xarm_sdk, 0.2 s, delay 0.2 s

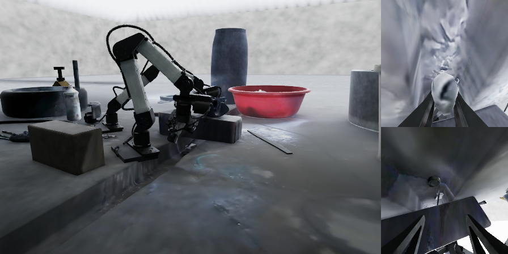R 182 -222 123, 24 57 -79, -66 69 30, 73. L 461 -18 68, 13 -24 -96, 64 -72 26, 30. Camera -331 -1163 394, 50 84 -23, 86 -51 -1
right.set_servo_cartesian([182.2, -222.4, 123.0, 159.3, 32.9, -147.8])
right.set_gripper_position(659)
left.set_servo_cartesian([460.9, -18.1, 68.3, 164.8, 3.5, 40.8])
left.set_gripper_position(268)

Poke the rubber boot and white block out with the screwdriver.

right.set_servo_cartesian([182.3, -222.2, 122.9, 159.3, 32.9, -147.8])
right.set_gripper_position(666)
left.set_servo_cartesian([452.4, -41.7, 52.3, 165.9, 4.6, 40.3])
left.set_gripper_position(0)
